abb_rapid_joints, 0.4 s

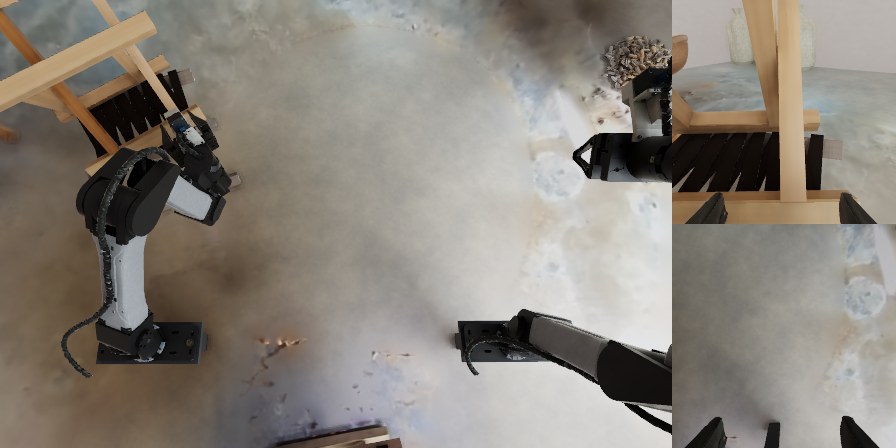R joints -13 76 97 -82 -7 -11, 276 -423 616, 50 1 -87, 0 -100 -1, 66. L joints -20 134 51 86 -55 4, 482 352 386, 82 57 3, 57 -82 -2, 65. Camera 0 -2 1138, 30 -1 -95, 0 -100 1
T_ROB_R: MoveAbsJ [-12.9,75.7,97.1,-82.2,-6.8,-10.8], vmax, fine, tool0;
T_ROB_R: g_MoveTo 65.5;
T_ROB_L: MoveAbsJ [-19.8,134.4,51.0,86.3,-54.9,3.8], vmax, fine, tool0;
T_ROB_L: g_MoveTo 64.9;

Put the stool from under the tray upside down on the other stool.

T_ROB_R: g_MoveTo 65.7;
T_ROB_L: MoveAbsJ [-20.9,132.1,50.3,83.2,-55.8,3.3], vmax, fine, tool0;
T_ROB_L: g_MoveTo 65.4;
